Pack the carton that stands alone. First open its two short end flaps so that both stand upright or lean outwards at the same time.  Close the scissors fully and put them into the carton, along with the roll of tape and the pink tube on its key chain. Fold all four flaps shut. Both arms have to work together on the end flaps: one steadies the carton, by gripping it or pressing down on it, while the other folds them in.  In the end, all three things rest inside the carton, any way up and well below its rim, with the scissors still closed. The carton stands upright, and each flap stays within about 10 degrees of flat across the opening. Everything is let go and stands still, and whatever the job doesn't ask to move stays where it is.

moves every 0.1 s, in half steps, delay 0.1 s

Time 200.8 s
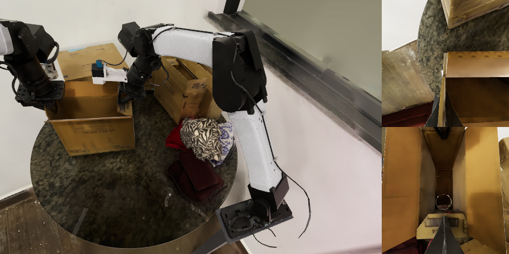C550 R467615366454588490478499597000 L421621355494599513597503523003

R506520494
R506518494
R505514496
R505512496
R505510496
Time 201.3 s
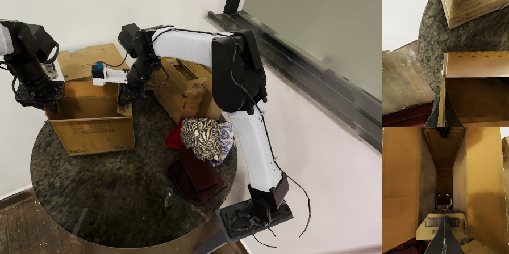C550 R467616366454588490478499597000 L421621355493599513597503523003

R505510496
R503480495 L503502499
R501450491 L502506501
R500440493 L502506501
R496416488502500501514 L500506500
R496402483501500503508 L499506497
R501416461501500503534 L498506496
R504430446502500504528 L498506496
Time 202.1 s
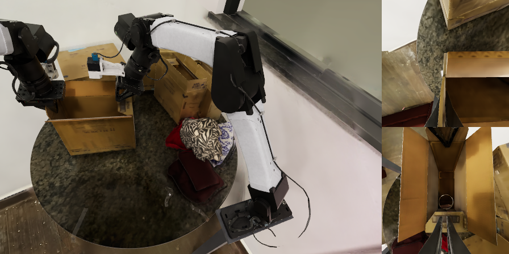C550 R466607364455589489478501597021 L421621356495599514597502523003

R510446440502500504517 L497506498
R505442451506500506537 L497504498
R499434468510502511536 L497504498
R496438481510502514519 L498504499
R498442485510502514500
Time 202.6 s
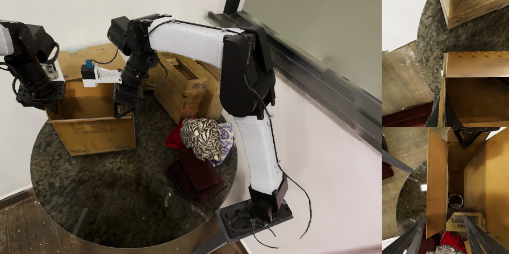C550 R468607352459590485477506597074 L421621355495599513597502523003

R497444486510502514500
R496444488510502514500 L497502498
R493442489510502514500 L497502498
R493442489510500514500
R494442491510500514500
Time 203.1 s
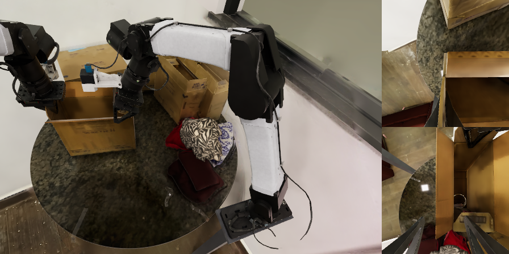C550 R469607348460590485477506597074 L421621355495599513597502523003

R495444497510500511500
R493444503510502511500
R494444506509502513500
R494444506509500513500
R494444506509500513500
